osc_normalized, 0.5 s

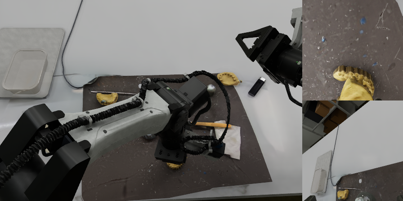R 371 -214 270, 79 45 -42, 2 -70 -71, 79. L 211 -66 54, -9 -22 -97, -96 29 2, 36. Camera -16 7 702, 51 -1 -86, -1 -100 0

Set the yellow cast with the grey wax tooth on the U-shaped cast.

[0.000, 0.000, 0.000, 0.000, 0.000, 0.000, -0.69, -0.002, -0.001, -0.001, 0.000, 0.000, 0.000, 0.34]
